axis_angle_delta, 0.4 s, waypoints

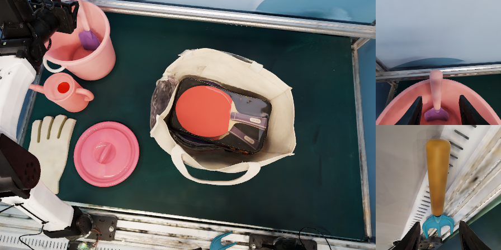R -49 -51 61, 8 -17 -98, 91 41 0, 51. L 599 391 239, 90 -8 -43, -8 -100 0, 49. Camera 150 7 803, 25 2 -97, 11 -99 1

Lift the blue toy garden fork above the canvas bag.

right position: -0.3 -0.1 -4.1; rotation: 0.09 -0.13 -0.99 1.0; gripper: 5.0
left position: 0.0 0.0 0.0; rotation: 0.18 -0.98 -0.01 0.1; gripper: 5.0
